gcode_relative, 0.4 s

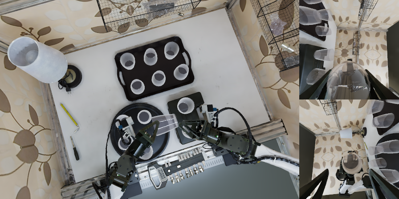R 198 -56 275, 63 78 -5, -11 3 -99, 94. L 228 48 268, 55 -83 -5, 6 -2 100, 75. Camera 254 64 974, 11 -3 -99, -29 -96 0

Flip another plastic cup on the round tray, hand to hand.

T1 G91 G1 X17.5 Y25.5 Z-7.7 A-0.3 B0.2 C0.1 S94.2
T2 G91 G1 X-0.3 Y-0.3 Z0.0 A0.0 B0.0 C0.0 S33.4
